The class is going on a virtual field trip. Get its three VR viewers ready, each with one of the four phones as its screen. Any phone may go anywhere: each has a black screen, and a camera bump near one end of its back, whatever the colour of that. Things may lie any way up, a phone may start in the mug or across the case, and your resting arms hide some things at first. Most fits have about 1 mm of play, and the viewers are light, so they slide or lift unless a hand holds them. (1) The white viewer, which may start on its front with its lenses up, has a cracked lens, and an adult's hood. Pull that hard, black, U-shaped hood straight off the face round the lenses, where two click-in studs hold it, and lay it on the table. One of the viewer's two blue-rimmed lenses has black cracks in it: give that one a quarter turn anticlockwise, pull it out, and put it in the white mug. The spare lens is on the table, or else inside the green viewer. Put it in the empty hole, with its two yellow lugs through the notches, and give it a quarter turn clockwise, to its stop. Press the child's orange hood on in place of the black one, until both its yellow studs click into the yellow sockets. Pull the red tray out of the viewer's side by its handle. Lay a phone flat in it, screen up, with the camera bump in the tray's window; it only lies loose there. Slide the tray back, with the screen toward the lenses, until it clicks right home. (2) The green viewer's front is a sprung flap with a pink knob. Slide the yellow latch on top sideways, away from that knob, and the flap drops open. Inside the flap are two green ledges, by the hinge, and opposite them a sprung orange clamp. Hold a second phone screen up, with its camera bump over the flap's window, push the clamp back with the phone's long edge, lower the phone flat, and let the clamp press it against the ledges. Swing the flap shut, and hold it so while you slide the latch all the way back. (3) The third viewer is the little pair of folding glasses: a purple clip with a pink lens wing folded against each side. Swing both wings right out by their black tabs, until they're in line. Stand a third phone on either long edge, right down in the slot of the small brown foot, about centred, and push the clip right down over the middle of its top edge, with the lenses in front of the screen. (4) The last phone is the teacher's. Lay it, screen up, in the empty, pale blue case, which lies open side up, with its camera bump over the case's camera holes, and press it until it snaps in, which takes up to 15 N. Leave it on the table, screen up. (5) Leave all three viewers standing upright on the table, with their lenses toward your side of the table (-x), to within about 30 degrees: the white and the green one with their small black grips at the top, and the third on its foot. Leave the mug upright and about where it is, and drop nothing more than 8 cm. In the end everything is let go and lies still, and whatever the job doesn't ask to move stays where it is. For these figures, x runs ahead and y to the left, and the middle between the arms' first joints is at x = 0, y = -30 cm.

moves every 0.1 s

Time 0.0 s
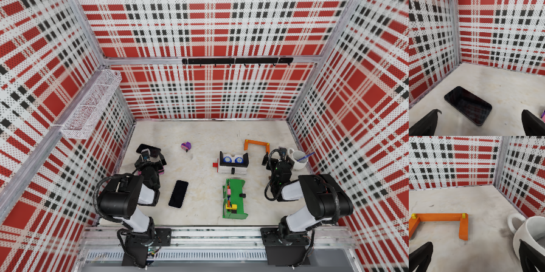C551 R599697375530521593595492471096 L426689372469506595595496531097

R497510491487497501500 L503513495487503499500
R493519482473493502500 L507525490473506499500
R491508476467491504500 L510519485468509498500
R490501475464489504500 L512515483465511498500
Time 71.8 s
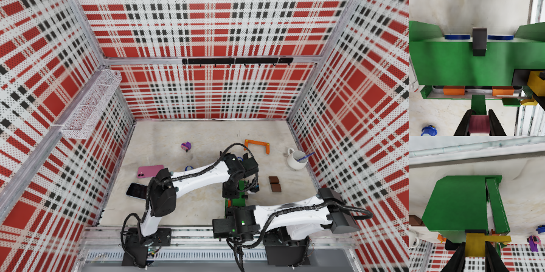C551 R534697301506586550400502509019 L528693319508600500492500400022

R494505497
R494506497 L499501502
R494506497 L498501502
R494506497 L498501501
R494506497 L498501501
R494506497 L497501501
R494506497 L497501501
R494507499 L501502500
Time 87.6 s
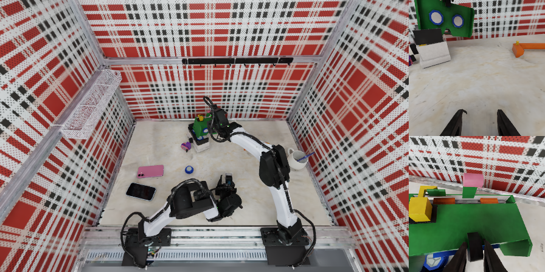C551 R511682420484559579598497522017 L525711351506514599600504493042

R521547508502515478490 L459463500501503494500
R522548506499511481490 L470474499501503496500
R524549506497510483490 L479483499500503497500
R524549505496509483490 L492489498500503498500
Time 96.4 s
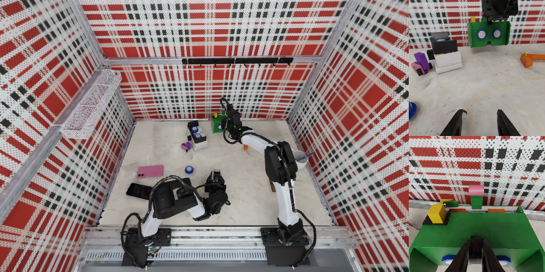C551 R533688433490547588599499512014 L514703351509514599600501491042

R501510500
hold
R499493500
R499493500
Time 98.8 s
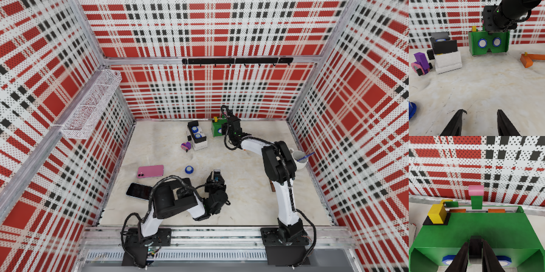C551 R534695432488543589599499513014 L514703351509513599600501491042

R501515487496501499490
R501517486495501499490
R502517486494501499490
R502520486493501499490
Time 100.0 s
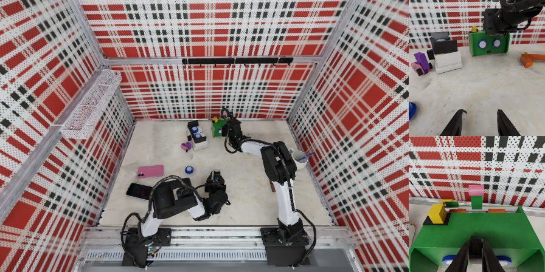C551 R534696431488539591599499513014 L514703351509513599600501491042

R502537487489501498490
R502537487489500498490
R502537488489500498490
R502537488489500498490
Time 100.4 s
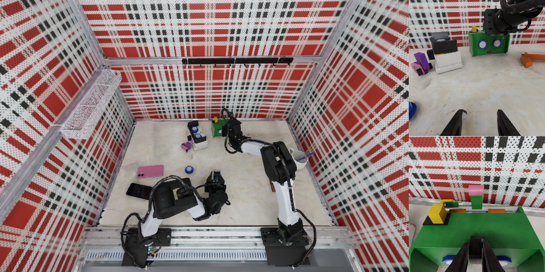C551 R534696431488538592599500513014 L514703351509513599600501491042

R502537488489500498490
R502537487489500498490
R502537487489500498490
R502536488488500498490
R502535488488500497490
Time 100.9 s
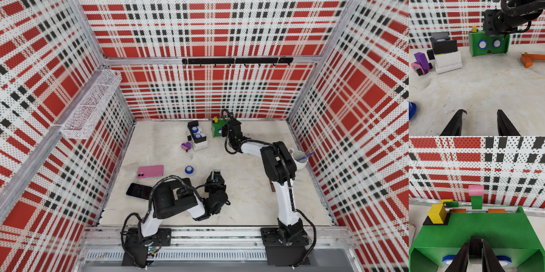C551 R534696431488537592599500513014 L514703351509513599600501491042

R502535489488500497490
R502534489488500497490
R502534489488500497490
R502533489489500497490
R503533490489501497490
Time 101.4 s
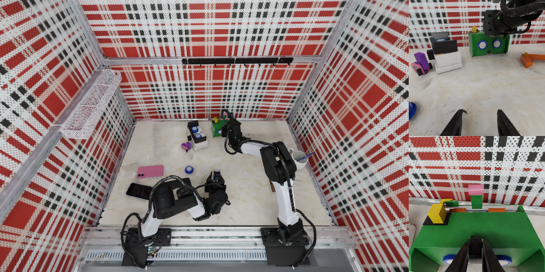C551 R534696430488538592599501512014 L514703351509513599600501491042

R504531490489500497490
R500500500500500500490
R500500500
hold
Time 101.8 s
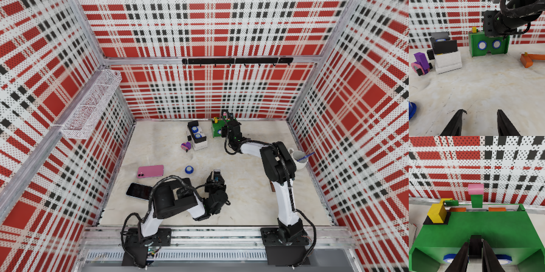C551 R534697430489538592599501512014 L514703351509513599600501491042

hold
hold
R500500500499500500527
R500501500499500500527
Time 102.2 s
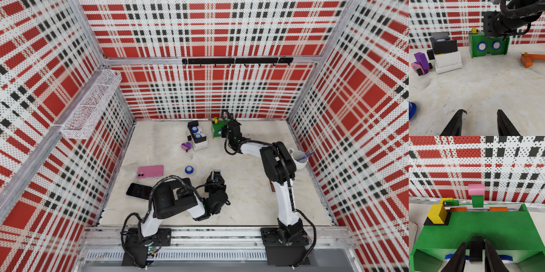C551 R534698429488540591599503512029 L514703351509513599600501491042

R500498501501499499521
R500490504504499498500
R500486505505500498500
R500485505505500498500
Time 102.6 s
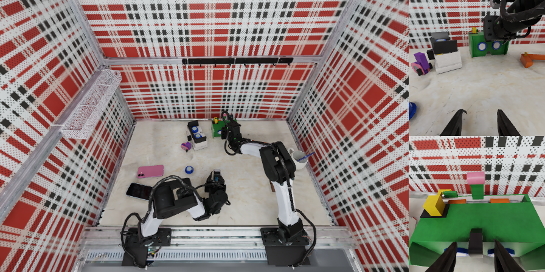C551 R534701429488543590599503512040 L514703351509513599600501491042

R504475495507502499500
R508464484509504501500
R526462467509512503500
R541453457512520505500
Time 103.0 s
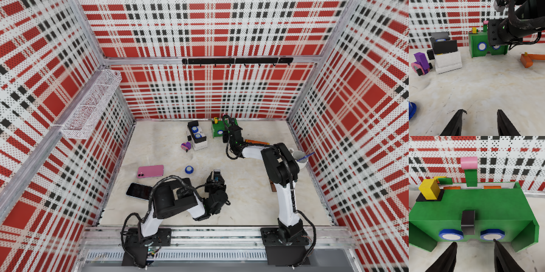C551 R538702421492543590600500508040 L514703351509513599600501491042

R559451455515528507500
R572458456516533508500
R577470455514535508500
R577478453513536507500
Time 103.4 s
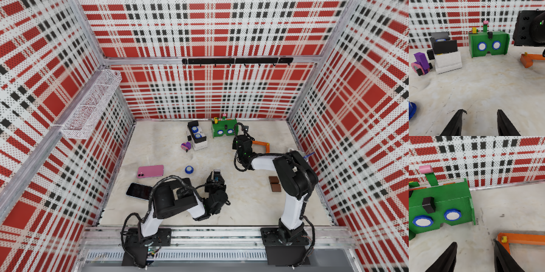C551 R556697404515537592598503482040 L514703351509513599600501491042

R578480453513536507495
R579480452513537507495
R579482449512536506500
R578485447510536505500
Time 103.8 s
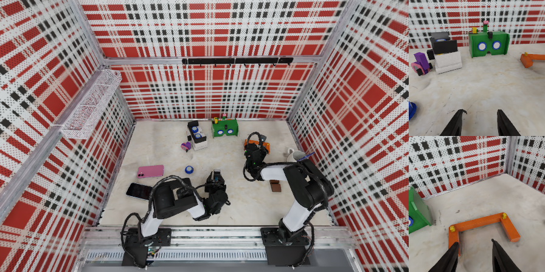C551 R578696389542532585588508453035 L514703351509513599600501491042

R577488446510535504500
R576491445509535504500
R575495445508534503500
R573496445507533503500
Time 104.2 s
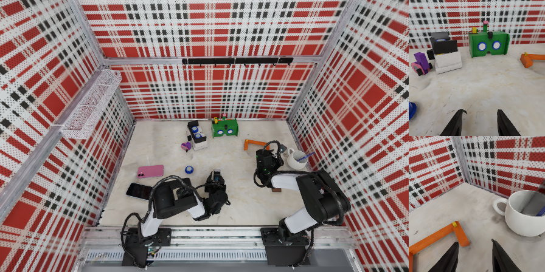C551 R601695374566528570568517429035 L514703351509513599600501491042

R569497454506529503500
R564498461506525502500
R549501475503517501500
R533502486501511499500
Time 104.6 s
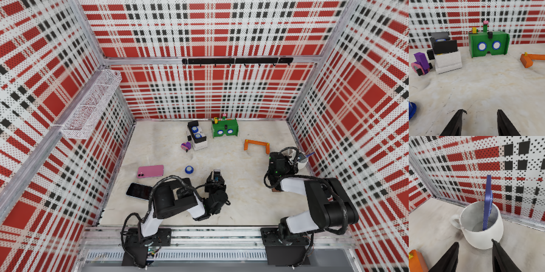C551 R620695364580528553549521415035 L514703351509513599600501491042

R516498495501505499500
R507499498
R503500498
R503502498
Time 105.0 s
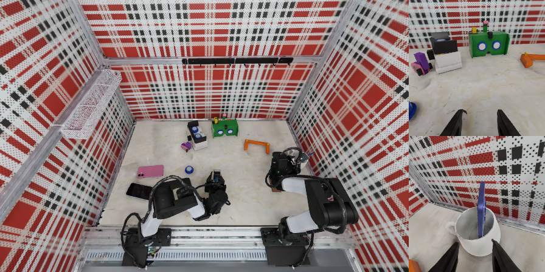C551 R622694364581527552547523415035 L514703351509513599600501491042

R503502497
R503502497
R502502497
R502502498
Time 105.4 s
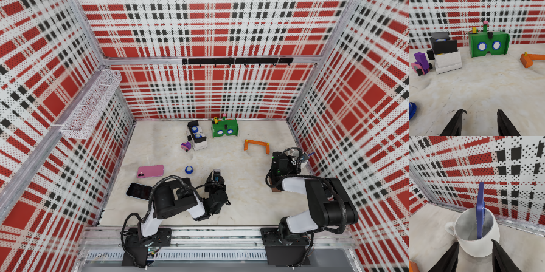C551 R622694363582527551547522414035 L514703351509513599600501491042

R501502498
R501502498
R500502498
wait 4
R503500504500501500500
R507500508
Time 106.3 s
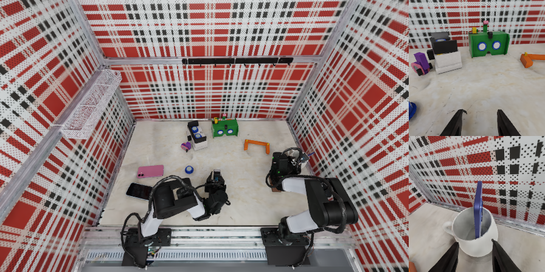C551 R623696363582527551546521414035 L514703351509513599600501491042

R511501511501502500500
R513498515503502500500
R513495518505502500500
R514493519505502500500
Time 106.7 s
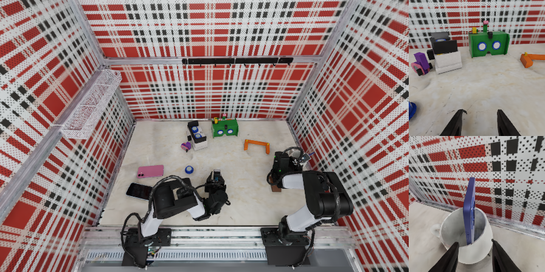C551 R628699364584529546543517411035 L514703351509513599600501491042

R514493519505502500500
R514493519505502499500
R511494516505501499500
R508494513505501500500
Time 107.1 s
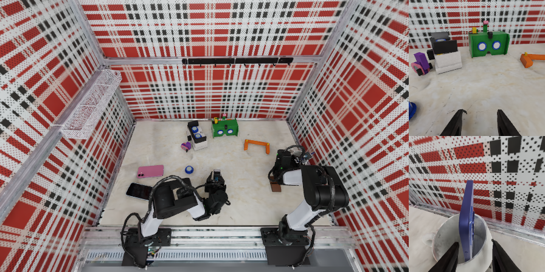C551 R632701366585529543540516410035 L514703351509513599600501491042

R504491511505500500500
R502489511506500500500
R501490511505499500500
R501491510505499500500
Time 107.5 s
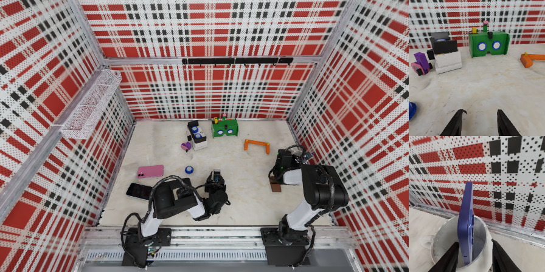C551 R633700366586529543540517410035 L514703351509513599600501491042

R501491510505499500500
R500491510505500500500
R500492508504500500500
R500495505
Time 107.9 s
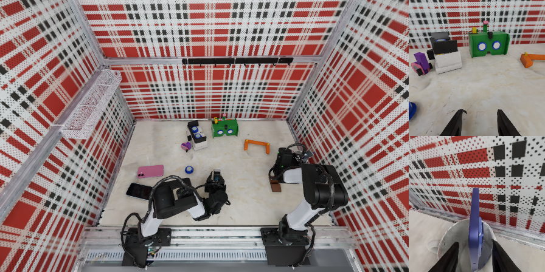C551 R633698369586527544540520410035 L514703351509513599600501491042

R500498501
hold
hold
R500500500501500500465
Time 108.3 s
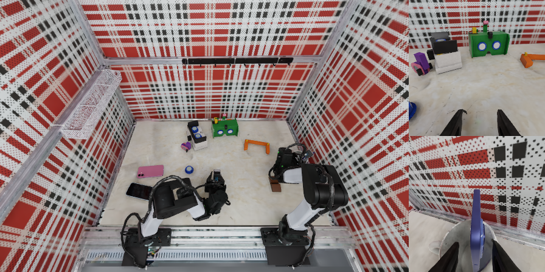C551 R633698369586527544540520411025 L514703351509513599600501491042

R500500500500500500465
R500500500500500500486
R500500499500500500491
R500500499500500500491
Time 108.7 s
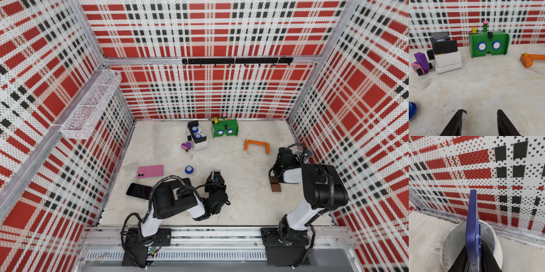C551 R633698369585527545540521411010 L514703351509513599600501491042

R500500499500500500491
R500491496496500500491
R499482492492500500491
R499464493492499500491
R498447496494498499491
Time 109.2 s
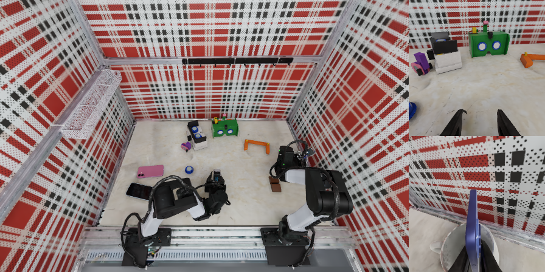C551 R633693368585530544541516410010 L514703351509513599600501491042

R494444499492491497491
R490451499487485495491
R483475496479477493491
R479491495474472491491
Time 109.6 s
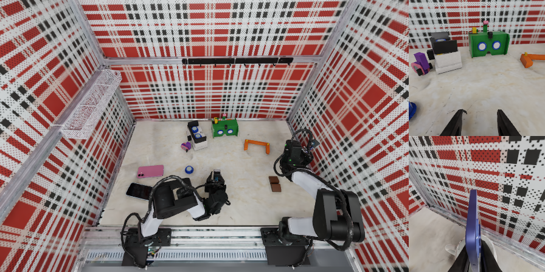C551 R629679368579531553554506416010 L514703351509513599600501491042

R477503493471469490491
R477511489470468489491
R477511488470468489491
R476510488471467489491
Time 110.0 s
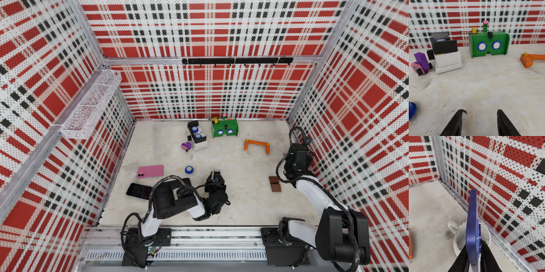C551 R624679365565540565575480437010 L514703351509513599600501491042

R475514486469467489491
R474518484468467489491
R474521482467467490491
R474523480465468490491
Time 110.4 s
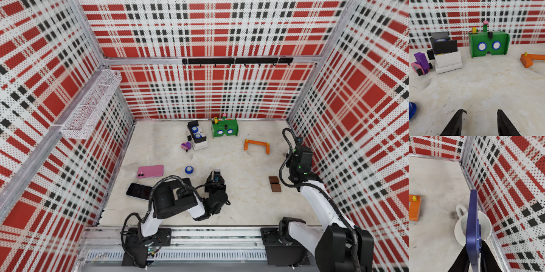C551 R618681362550551570586458469010 L514703351509513599600501491042

R474525478464468491491
R475520480466468491491
R476507484472467491491
R476500487475467491491
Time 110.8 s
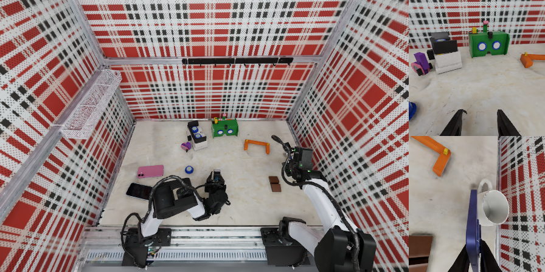C551 R611688356534571562585448512010 L514703351509513599600501491042

R478501487474468491491
R479504485473468491491
R479505484473468490491
R478505482473468491491
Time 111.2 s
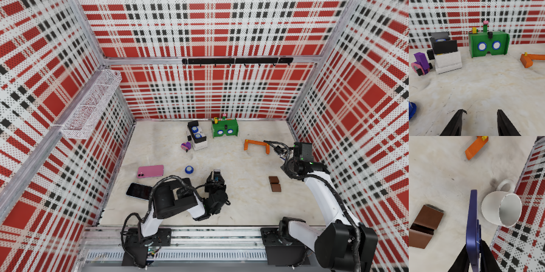C551 R606689352525583550571449549010 L514703351509513599600501491042

R479504481472468490491
R481504481472469490491
R481504480471469490491
R482505478471469490491
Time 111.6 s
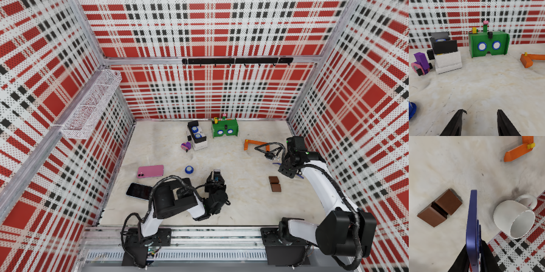C551 R600691350519592534548461579010 L514703351509513599600501491042

R484505477470469490491
R485504475470470489491
R485504477470470489491
R485503477471471489491
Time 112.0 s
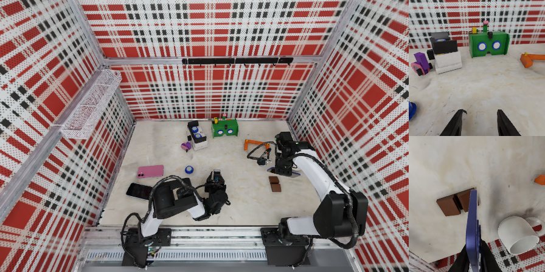C551 R593693348520597516519480596010 L514703351509513599600501491042

R488510481476476490491
R491516484481481492491
R497514484486488494491
R502511483489493496491
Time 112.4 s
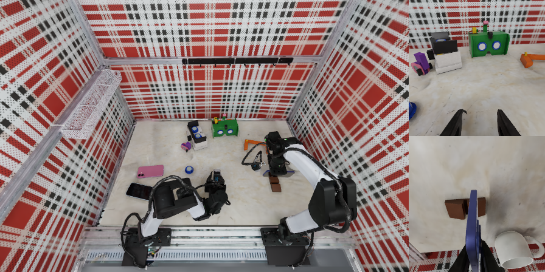C551 R589697347522597507502492600010 L514703351509513599600501491042

R504506483492496496491
R505505482492497496491
R505504482492498496491
R504503483493498496491
R504503483493498496491
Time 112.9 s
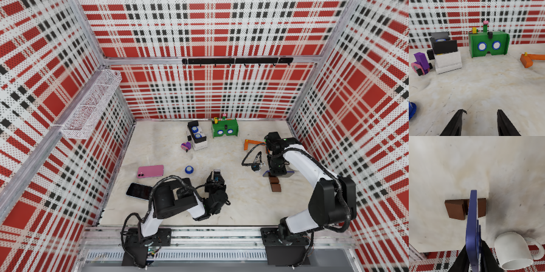C551 R589697347522597507501493600010 L514703351509513599600501491042

R504503483493498496491
R504502484493498497491
R503500488495499498491
R502499492497499499491
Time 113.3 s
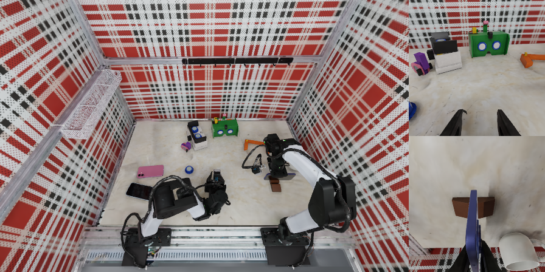C551 R590698344525597502499498600010 L514703351509513599600501491042

R501499495
R500499498
hold
hold
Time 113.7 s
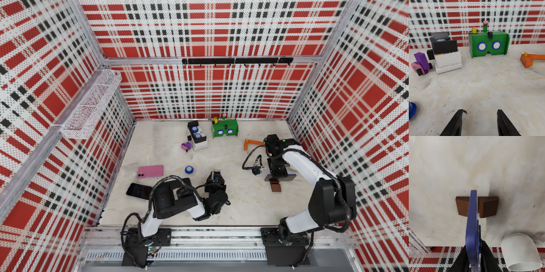C551 R590698343525597501499500600010 L514703351509513599600501491042

hold
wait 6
R500505503501501500491
R500509505503502500491
R500515505503502500491
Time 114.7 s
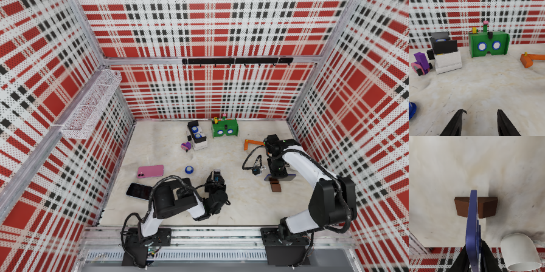C551 R590699343525597502499499600010 L514703351509513599600501491042

R501519504502502500491
R501516503
R501513502501501500491
R501509502
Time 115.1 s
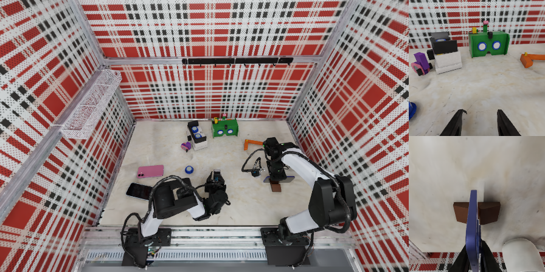C551 R590703343525597502499498600010 L514703351509513599600501491042

R501506502
R501505503
R501504502
R501504502
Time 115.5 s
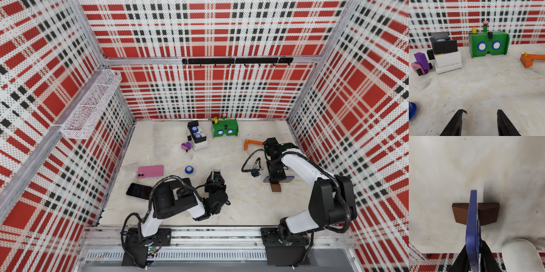C551 R590703343525597503499498600010 L514703351509513599600501491042

R501504501
R501504501
R501504500
R501503500
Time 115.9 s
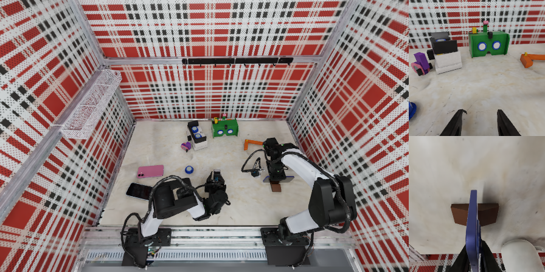C551 R590704343525597503499497600010 L514703351509513599600501491042

R501502500
hold
hold
hold
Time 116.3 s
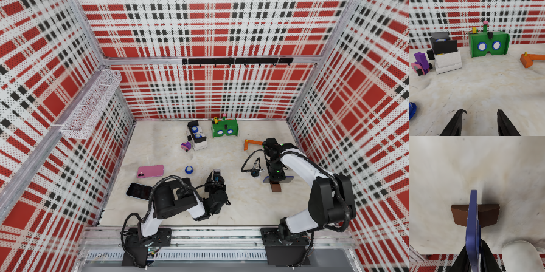C551 R590705343525597502499498600010 L514703351509513599600501491042

hold
R500503501
R500505502
R500506502
R500508501
R500509501
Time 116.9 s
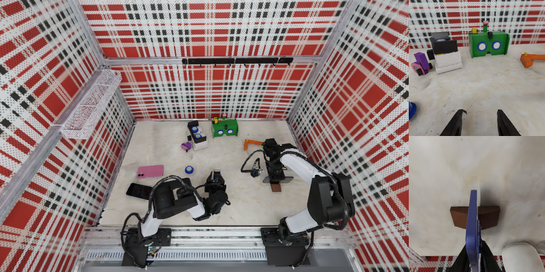C551 R590706344525597502499498600010 L514703351509513599600501491042

R500508501
R500508502
R500508502
R500507501
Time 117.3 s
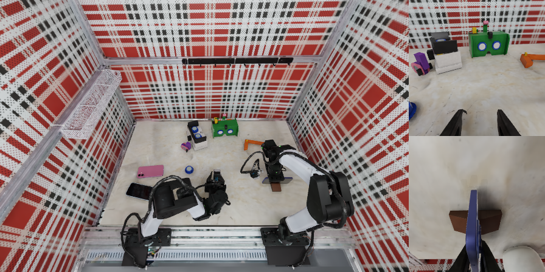C551 R590709344525597502499498600010 L514703351509513599600501491042

R500508501
R500508501
R500508501
R500500500
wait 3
R500500502501500500525
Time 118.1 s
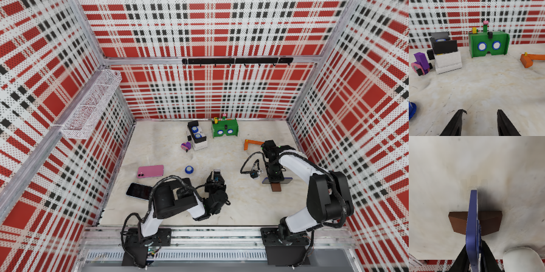C551 R590709344525597502499498600012 L514703351509513599600501491042

R500500502501500500525
R500500501501500500520
hold
hold
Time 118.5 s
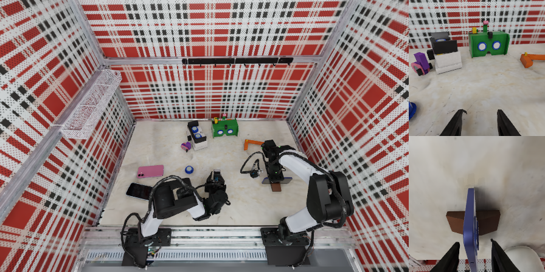C551 R590709344526597503499497600034 L514703351509513599600501491042

hold
R498488492497500500500 L495507507491511505506
R498475486494500500500 L490514514481522510506
R497457488495500500500 L472512525473527512500
R497442493 L462511529468530512500
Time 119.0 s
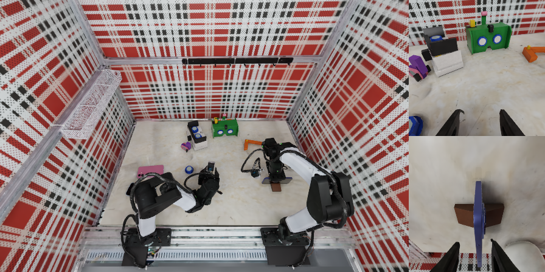C551 R590703343526596500500500600034 L506700360519527594598502480047

R496448499502500501500 L455515528465531513500
R496461501502500501500 L452523522463533515500
R497480497 L452525521462532514500
R497489496 L455518522464531511500
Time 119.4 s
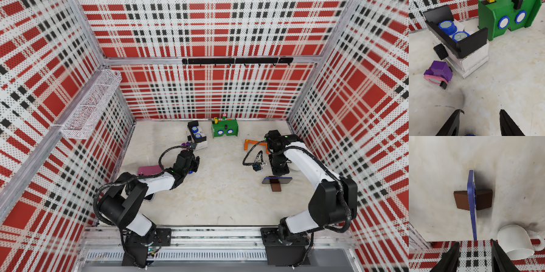C551 R590692345526597502501497600034 L482700377528556578593503465047

R497494496 L459508529470526507500
R497494498 L462505535476521506500
R496494500 L483515525483515504500
R496494500 L499520513490509502500
